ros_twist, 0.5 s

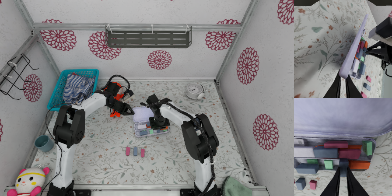R 343 -120 38, 8 2 -100, 18 -98 0, 15. L 431 32 62, 1 -72 -69, -64 -53 55, 11. Camera -111 -50 875, 63 -1 -78, -1 -100 0

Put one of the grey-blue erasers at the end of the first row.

right_twist: {linear: {x: -0.106, y: 0.038, z: 0.068}, angular: {x: 0.01, y: 0.08, z: -0.20}}
right_gripper: {position: 0.008}
left_twist: {linear: {x: 0.000, y: 0.000, z: 0.000}, angular: {x: 0.00, y: 0.00, z: 0.00}}
left_gripper: {position: 0.006}
